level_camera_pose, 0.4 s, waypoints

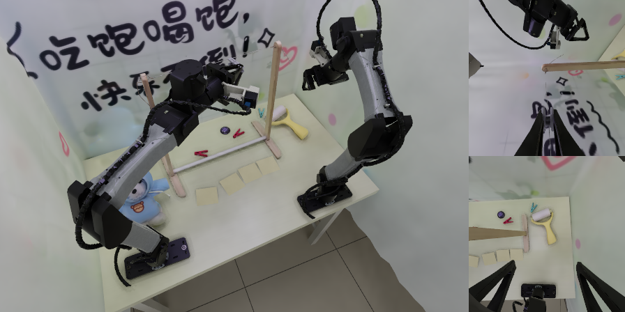R 281 576 716, -17 88 44, 94 0 35, 93. L 11 430 593, 63 2 78, -1 100 -1, 15. Camera 878, 0 81 58, 100 0 0
R570644429483588544594500535093 L503607398563502578499600499015

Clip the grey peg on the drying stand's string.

L502608399563502578499600498010
